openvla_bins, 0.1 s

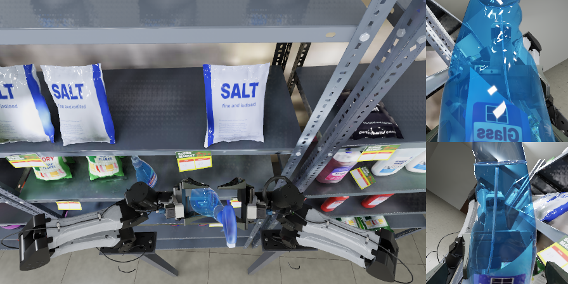R 24 177 683, -96 -1 -28, 1 -100 -1, 92. L -20 174 705, 98 -4 -19, 5 100 2, 81. Camera 1358, -1 -55 -83

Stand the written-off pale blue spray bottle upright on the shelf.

124 128 127 127 128 129 255 128 128 128 128 128 128 111
